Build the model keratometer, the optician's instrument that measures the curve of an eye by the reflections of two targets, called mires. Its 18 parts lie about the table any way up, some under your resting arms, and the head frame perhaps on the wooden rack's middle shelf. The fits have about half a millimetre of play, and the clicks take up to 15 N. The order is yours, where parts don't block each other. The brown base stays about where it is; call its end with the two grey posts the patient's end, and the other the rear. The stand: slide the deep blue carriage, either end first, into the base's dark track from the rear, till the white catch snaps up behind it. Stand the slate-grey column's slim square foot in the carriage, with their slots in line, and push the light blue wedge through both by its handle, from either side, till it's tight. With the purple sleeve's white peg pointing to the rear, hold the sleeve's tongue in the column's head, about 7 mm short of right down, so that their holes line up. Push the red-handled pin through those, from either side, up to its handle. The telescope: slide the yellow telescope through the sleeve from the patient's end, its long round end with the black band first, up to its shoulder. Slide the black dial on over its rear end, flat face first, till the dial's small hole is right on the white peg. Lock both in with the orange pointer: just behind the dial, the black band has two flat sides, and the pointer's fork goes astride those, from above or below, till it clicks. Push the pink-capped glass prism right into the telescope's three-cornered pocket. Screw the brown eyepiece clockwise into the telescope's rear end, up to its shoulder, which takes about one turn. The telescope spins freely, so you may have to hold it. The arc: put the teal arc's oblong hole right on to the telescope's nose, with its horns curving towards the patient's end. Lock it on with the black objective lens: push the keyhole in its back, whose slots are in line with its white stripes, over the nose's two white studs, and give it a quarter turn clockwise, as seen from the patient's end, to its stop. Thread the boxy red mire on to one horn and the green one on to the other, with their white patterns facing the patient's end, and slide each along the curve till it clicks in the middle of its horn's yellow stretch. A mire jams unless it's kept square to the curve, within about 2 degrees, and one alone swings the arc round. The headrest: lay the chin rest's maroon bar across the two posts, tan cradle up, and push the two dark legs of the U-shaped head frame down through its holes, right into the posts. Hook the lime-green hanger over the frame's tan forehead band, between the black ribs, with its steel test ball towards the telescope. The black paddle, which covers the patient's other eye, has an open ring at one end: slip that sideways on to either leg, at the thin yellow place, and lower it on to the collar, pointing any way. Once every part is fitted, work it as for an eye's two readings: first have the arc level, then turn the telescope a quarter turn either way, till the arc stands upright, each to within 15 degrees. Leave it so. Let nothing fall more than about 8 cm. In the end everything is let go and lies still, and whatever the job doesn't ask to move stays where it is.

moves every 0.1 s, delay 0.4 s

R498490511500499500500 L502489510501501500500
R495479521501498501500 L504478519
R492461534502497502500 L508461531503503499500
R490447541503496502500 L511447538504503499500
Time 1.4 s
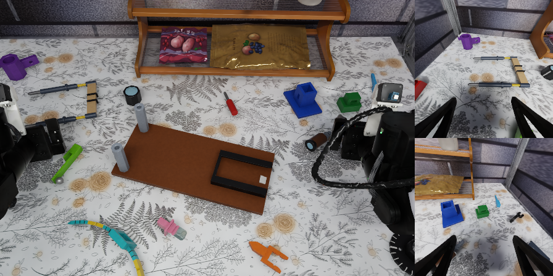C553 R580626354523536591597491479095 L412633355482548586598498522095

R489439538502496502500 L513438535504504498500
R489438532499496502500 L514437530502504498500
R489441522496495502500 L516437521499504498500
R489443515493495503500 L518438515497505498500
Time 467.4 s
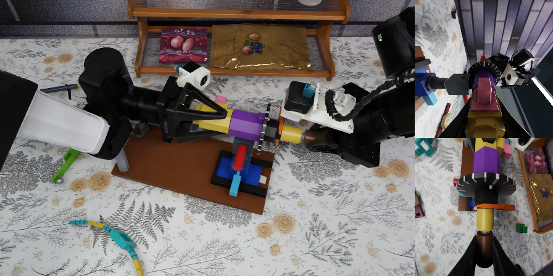C553 R541604326459585533525475594025 L507603333596499472499400501038

L501500502
hold
hold
hold
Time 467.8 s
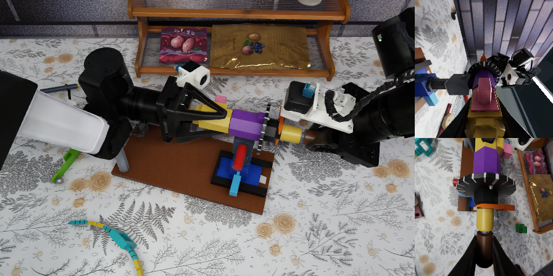C553 R541604326459584534525475594025 L507603334596499472499400500038

hold
hold
hold
hold
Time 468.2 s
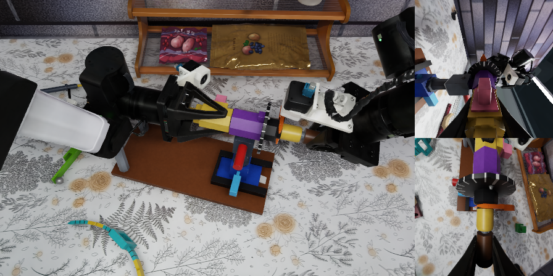C553 R541604326459584534525474593025 L507603334596499472499400500038

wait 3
R499499500500499501506 L500501500503499499506
R498500500 L500501500507499498500
R498499500 L500501500514499496500
R498499500 L500502500520499494500
R498500500 L500502500526499492500
R498500501 L500502501531499491500
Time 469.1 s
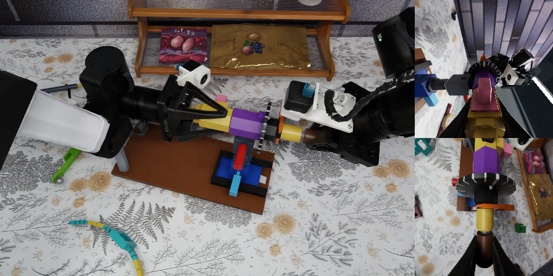C553 R542604326459584535525474593025 L507603334596499472499400499038

R497500501 L500502501534499490500
R497499501 L500502501536499489500
R497499501 L500502501537499489500
R498499501 L501502501538499488500
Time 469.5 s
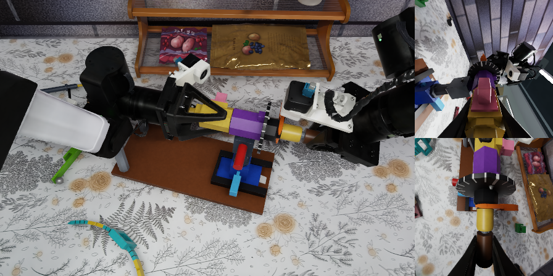C553 R541604326459584535525474593025 L507603334596499472494402481038

R498500501 L501502502538499488500
R498500501 L501501502538499488500
R498500501 L500501502538499489500
R498500501 L500501502538498488500
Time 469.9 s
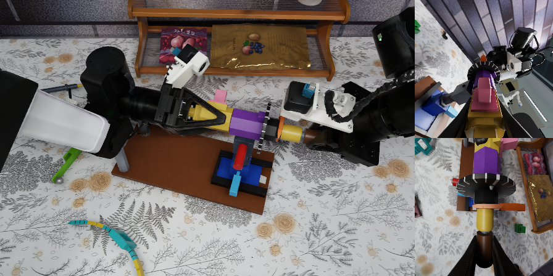C553 R541604327459584535524473593025 L507604334596499472485414452038

R498500501 L500501502538499488500
R498500501 L501500502538499488500
R498500501 L501500502538499489500
L500500501538498489500
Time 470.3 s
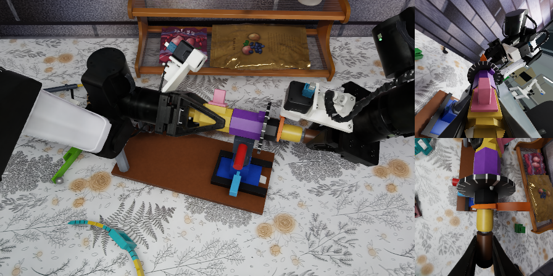C553 R541604327459584535524473593025 L508604334596499472478433429038

L501500501538499489500
L501499501537499489500
R498500500 L501499501536499489500
L501499501536499489500
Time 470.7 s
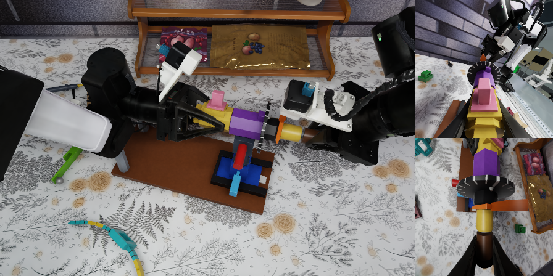C553 R541604327458584535525474593025 L508605335596499472473469409038

L501499501536499489500
L501499501537499489500
R499499501 L501499501537499489500
L501499501537499489500
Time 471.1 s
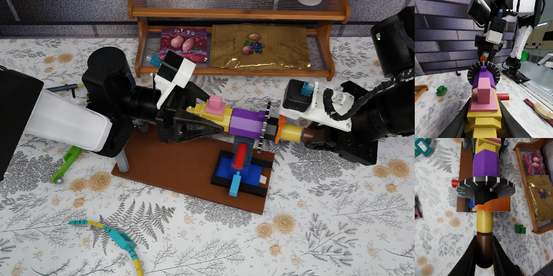C553 R541604327458584535525474593025 L508605336596499472472504404038

L502499501536499489500
L502499501536499489500
L502498501536499489500
R500500500 L502498501536499489500
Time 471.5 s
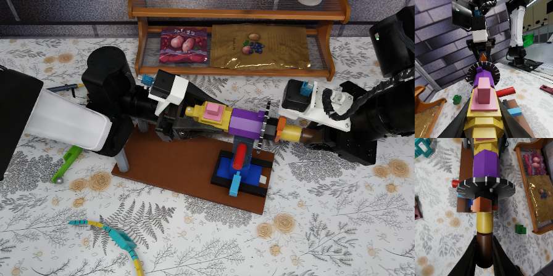C553 R541604327458584534525474593025 L508604336596499472475540412038

R499500500 L502498501534499490500
L502498501532499490500
L502498501526499492500
L502498500521499494500
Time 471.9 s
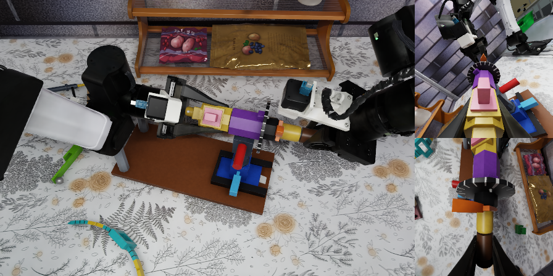C553 R540604327458584534525474593025 L508604336596499472481569431038

L502499500514499496500
L502499500507499498500
hold
hold
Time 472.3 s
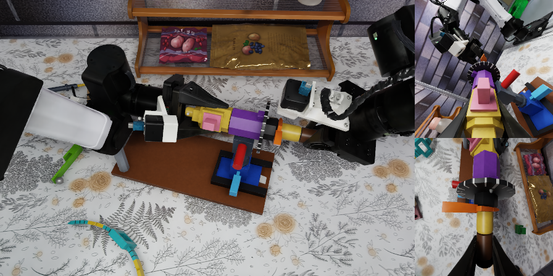C553 R540604327458584534525474593025 L508604336596499472488588454038

hold
hold
hold
hold
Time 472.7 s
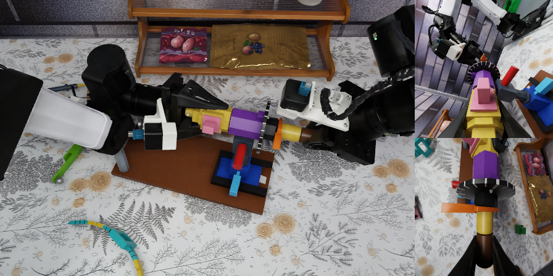C553 R540604327458584534525474593025 L508604336596499472491593464038

hold
hold
hold
hold
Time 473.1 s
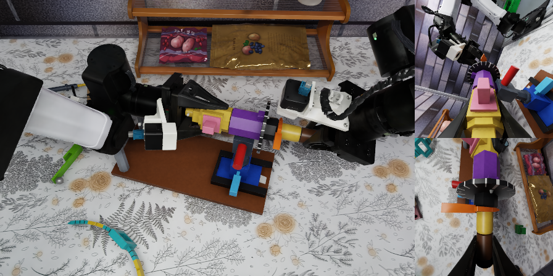C553 R540604327459584534525474593025 L508604336596499472491593464038

hold
hold
hold
L500500500504500499500
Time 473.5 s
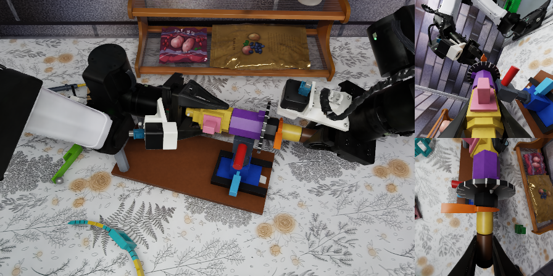C553 R540604327459584535525474593025 L508604336596499472490592463038

R498500500 L500501501507500498500
L500501501513500496500
L500500501518500494500
L500500501524500493500
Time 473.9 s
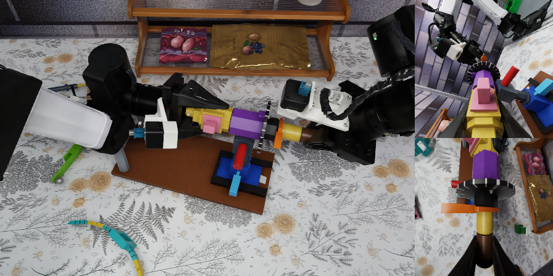C553 R540604327459584535525474593025 L508604336596499472490592462038

L500500501528500491500
L500500501529500491500
L500500501529500491500
L500500500526500492500
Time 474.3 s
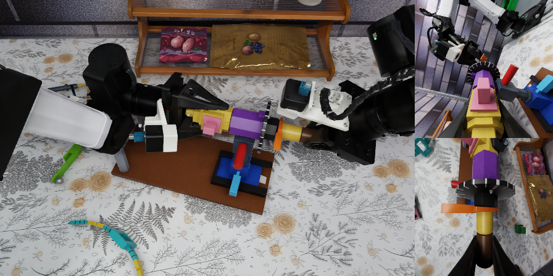C553 R540604327459584535525474593025 L508604336596499472492594468038

L500500500522500493500
L500500500516500495500
L500500500511500497500
L500500500508500497500
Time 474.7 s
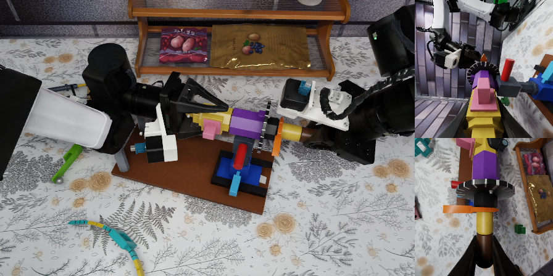C553 R540604327459584535525474593025 L508604337596499472499600491038

L500501500506500498500
L500501500505500498500
L500501500505500498500
L500501500504500499500
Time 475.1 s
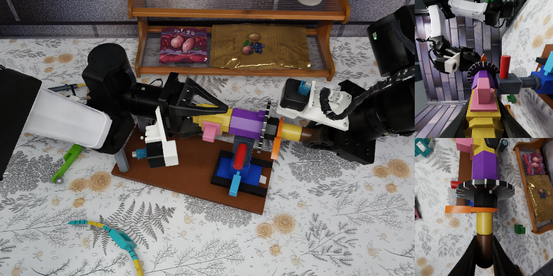C553 R540604327459584535525474593025 L508603337596499472502600503038

hold
hold
hold
hold
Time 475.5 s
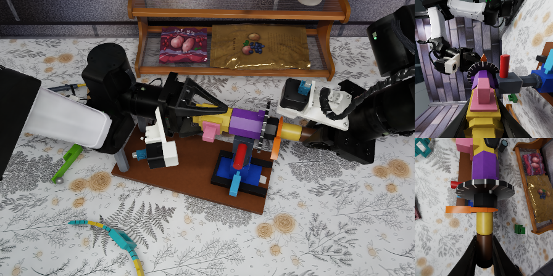C553 R540604327459584535525473593025 L508603337596499472503600506038

hold
hold
hold
hold
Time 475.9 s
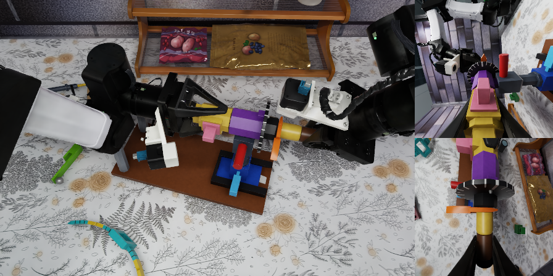C553 R540604327459584535525473593025 L508603337596499473504599509038

L500501500501500500500
R500501500 L500501500504500499500
L500501500510500497500
L500500500514500496500
L500500500518500495500
L500500500520500494500
L500500500517500495500
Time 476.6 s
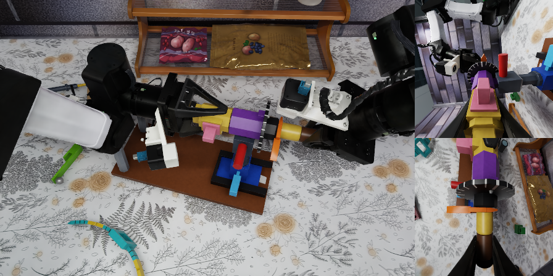C553 R540604327459584535525473593025 L508603337596499472504599511038

L500500500515500496500
L500500500512500497500
L500500500508500498500
L500501500504500499500
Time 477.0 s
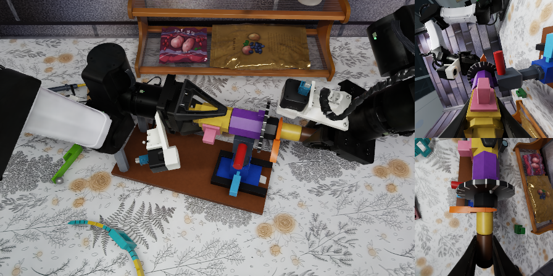C553 R540604327459584535524473593025 L508603337596499472509596526038

hold
hold
hold
hold
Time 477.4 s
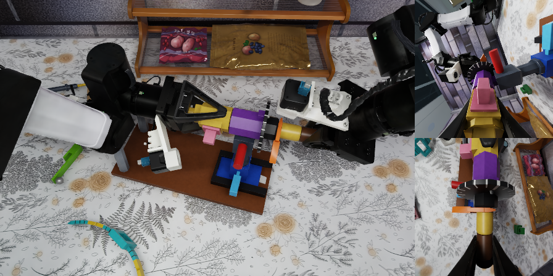C553 R540604327459584535524473593025 L508603337596499472511593535038

hold
hold
hold
hold
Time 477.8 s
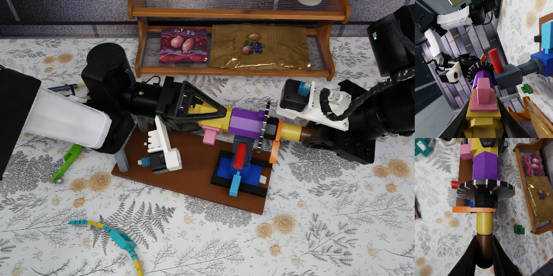C553 R540604327459584535524473593025 L508603337596499472512592537038

hold
hold
hold
hold
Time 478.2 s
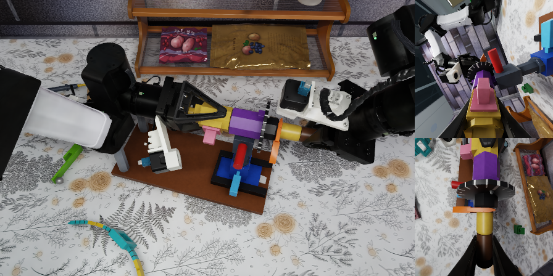C553 R540604327459584535524473593025 L508603337596499472512592538038

R502503497497501500500
R504504495495501499500
R506506493494501499500
R505506493491501500500
R505506492488501500500
R505505492485501501500
R505505492484501502500
R504505491484501502500
R504505491484501502500
R504505491484501502500
R504504491483501502500
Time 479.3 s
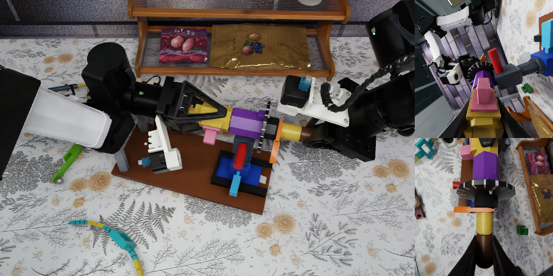C553 R540604327458586530524479595025 L508603337596499473512592537038

R504504491483500502500
R505504490483500502500
R505504491484500502500
R505503492485500502500
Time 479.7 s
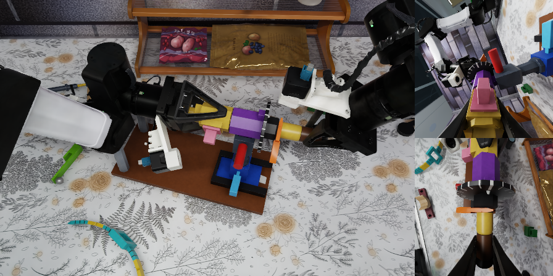C553 R540604327455587521526490596025 L508603337596499473512592537038

R505503493486500501500
R506503494487500501500
R506503495490500500500
R506503496491500500500
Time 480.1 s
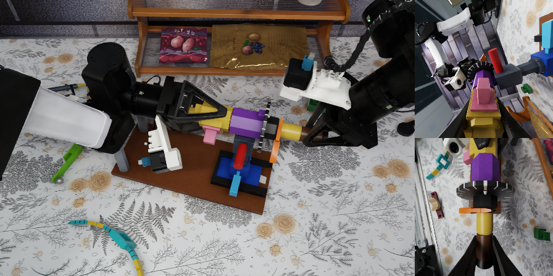C553 R540604327452587510526503596025 L508603337596499473512592537038

R506503496493500499500
R506503496494500498500
R506503496495500498500
R506503496496500498500
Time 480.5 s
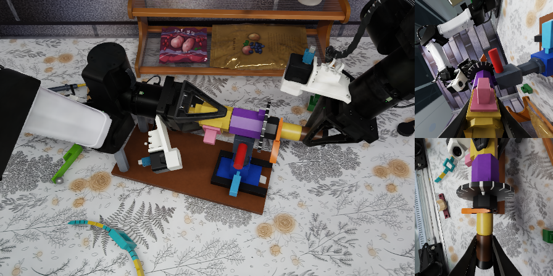C553 R540603327450586503526512596024 L508603337596499473512592537038

R506503496496501498500
R506503497496501498500
R506503497497500498500
R505503497498500498500
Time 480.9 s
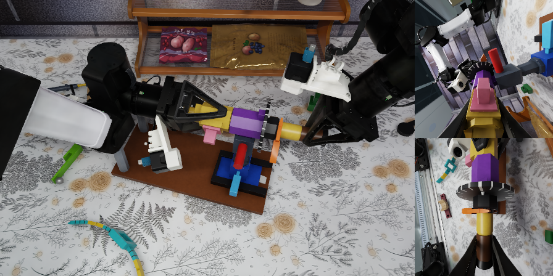C553 R540603327449586501526514595024 L508603337596499473512592537038

R504503497
R504503497
R504503497
R504503497
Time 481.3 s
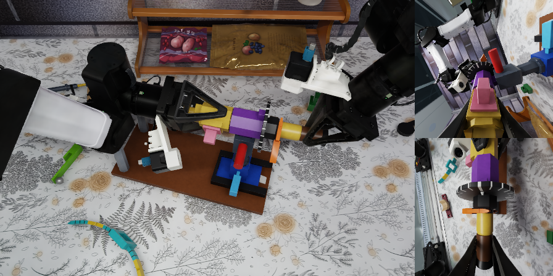C553 R540603327449586500526516595024 L508603337596499473512592537038

R504503497
R504503497
R503503497
R503503497
R503503497
R503503497
R503503497
R503502497
R503502497
R503502497
R503502497
R503502497
R503502497
R503502498
R502502497
R502502498
R501501499499500499490 L499500501500500500490
R500501499500500500490
R500501500500500500514
R500501500500500500513
R500500500500500500509
R497492508504501502500
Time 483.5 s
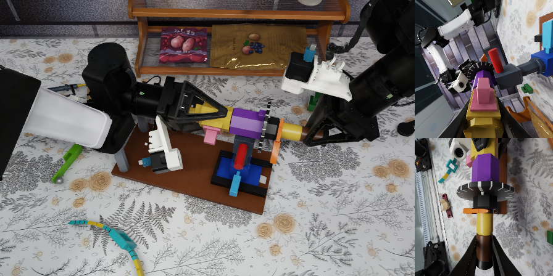C553 R540603327448586500525516595024 L508603337596499473512592537038

R495489511506501503500 L500500501497500501490
R495489511506501503500 L500500501497500501490
R495489511506501503500 L500500501497500501490
R495490509505501503500
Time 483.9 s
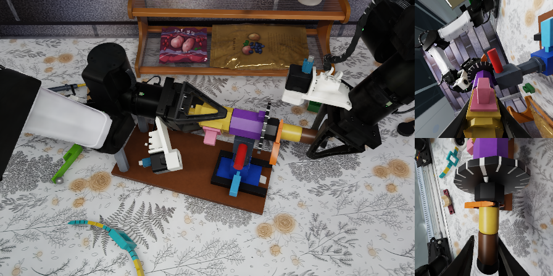C553 R542607324452587495525520595035 L508603336596499472513591540038

R499487506503501503500 L501501501494500502490
R503484503502501503500 L501502501490500503490
R508479500 L501502501482500505490
R511478497 L501502501476500507490
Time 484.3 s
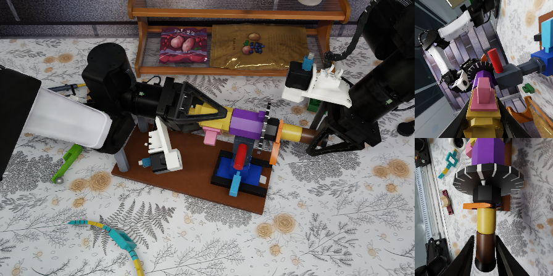C553 R541606325451587496525518595035 L508603336596499472513591539038

R512477495 L500502501469501509490
R513478493 L500502500464501511490
R508487491496498500500 L500502500461501512490
R503496490495497500500 L500502500459501512490
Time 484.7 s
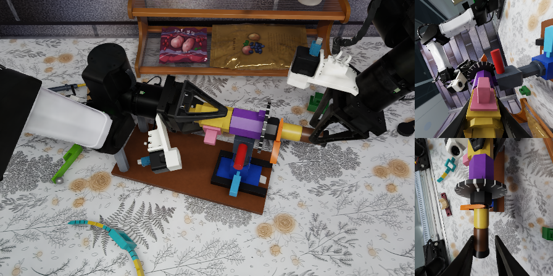C553 R543601328450586501527514595035 L508603337596499473510595529038

R500503491494497500500 L500502500457501512490
R499504493495498500500 L500502500457501512490
R499503495496498500500 L500502500458501512490
R499502496497499501500 L500502500458501513490
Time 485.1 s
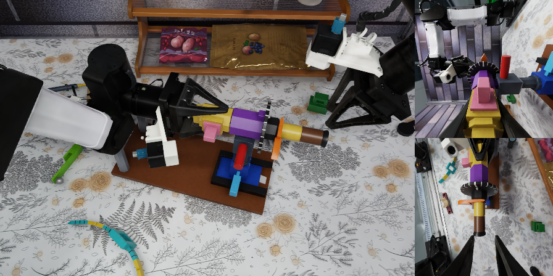C553 R546593329449586505528511595035 L508603337596499472502600502038

R499502497 L500502499458501513490
R499502498 L500502499457501513490
R499501498 L500502499457501513490
L500502499456501513490
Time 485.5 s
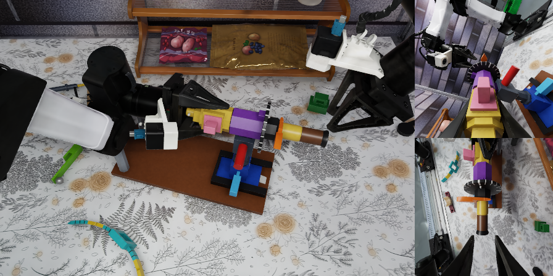C553 R546594328450586501527514595035 L508604336596498472490590458038

L500502498460500512490
L500501498463500511490
L499501498469500509490
L500501498474500508490
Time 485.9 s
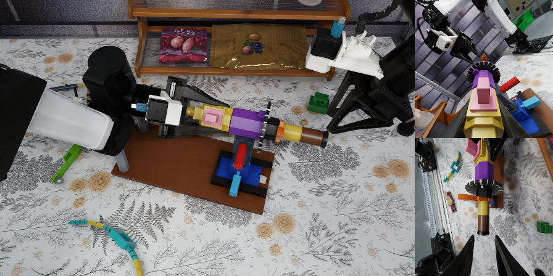C553 R546594327449586500526516595035 L508604336596498472480566427038

L500501498483500505490
L500501499490500503490
L500501499494500502533
L500501498497500501533
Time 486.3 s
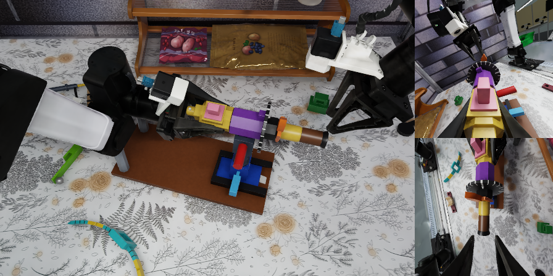C553 R546594327449586499526516595035 L508605336596498472474536410038

L500501499499500501522
hold
hold
L500498499
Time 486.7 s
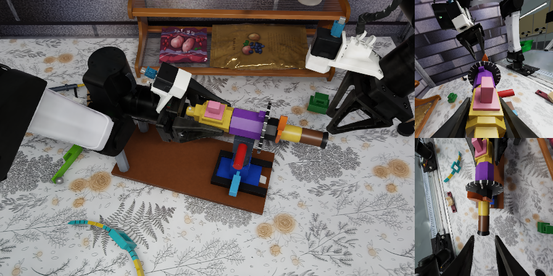C553 R546594327449586499526516595035 L508605336596498472473524407058

L500497499
L500496499
L500495499
L500495499
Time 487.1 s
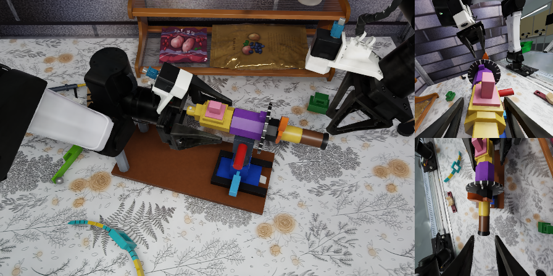C553 R546594327449586499526516595035 L508606336596499472473521406069

L500488499
L500481499
L500473499
L500471500
